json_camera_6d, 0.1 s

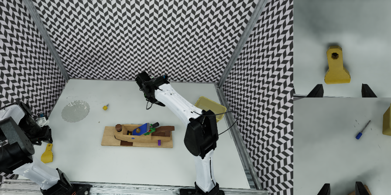R 80 10 821, 34 14 93, 88 30 -37, 33. L -513 227 776, 5 73 68, 98 -15 9, 50. Camera 817, 1 -65 -76
{"right": {"position": [0.080, 0.010, 0.821], "rotation": [0.332, -0.943, 0.023, 0.880, 0.301, -0.367], "gripper": 0.033}, "left": {"position": [-0.513, 0.227, 0.776], "rotation": [-0.173, -0.669, 0.723, 0.984, -0.153, 0.094], "gripper": 0.050}}

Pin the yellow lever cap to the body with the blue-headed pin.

{"right": {"position": [0.105, 0.006, 0.855], "rotation": [0.453, -0.880, -0.140, 0.728, 0.456, -0.512], "gripper": 0.034}, "left": {"position": [-0.520, 0.242, 0.790], "rotation": [-0.201, -0.682, 0.703, 0.979, -0.151, 0.133], "gripper": 0.050}}
